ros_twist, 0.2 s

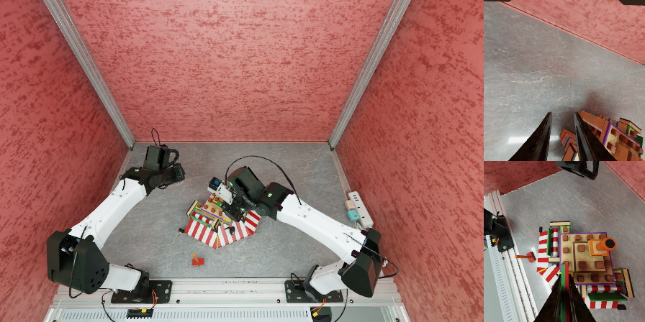R 223 14 223, 27 58 -77, 90 -44 -2, 7. L 382 203 195, 63 -16 -76, 14 -94 31, 32. Camera -122 -36 893, 63 -1 -77, -1 -100 1

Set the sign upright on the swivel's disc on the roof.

right_twist: {linear: {x: 0.000, y: -0.002, z: -0.008}, angular: {x: 0.00, y: 0.00, z: 0.00}}
right_gripper: {position: 0.000}
left_twist: {linear: {x: 0.000, y: 0.000, z: 0.000}, angular: {x: 0.00, y: 0.00, z: 0.00}}
left_gripper: {position: 0.032}
